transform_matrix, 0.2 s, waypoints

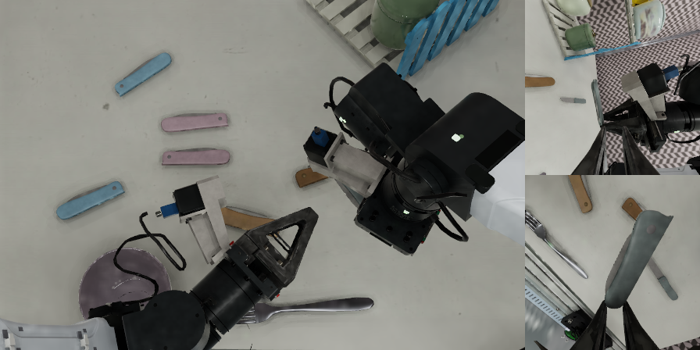R 198 -131 135, 7 7 -100, 86 -50 2, 19. L 183 -39 162, 71 -71 -2, -13 -15 98, 20. Camera -2 -3 853, 32 1 -95, 1 -100 -1
right matrix: 0.498 0.864 0.067 0.198 0.862 -0.502 0.068 -0.131 0.092 0.024 -0.995 0.135; gripper: 0.019
left matrix: 0.695 -0.133 0.707 0.183 0.690 -0.154 -0.707 -0.039 0.203 0.979 -0.015 0.162; gripper: 0.020

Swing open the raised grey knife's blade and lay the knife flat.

right matrix: 0.521 0.846 0.112 0.199 0.842 -0.531 0.097 -0.124 0.142 0.044 -0.989 0.158; gripper: 0.000
left matrix: 0.704 -0.134 0.697 0.193 0.681 -0.152 -0.717 -0.058 0.202 0.979 -0.016 0.161
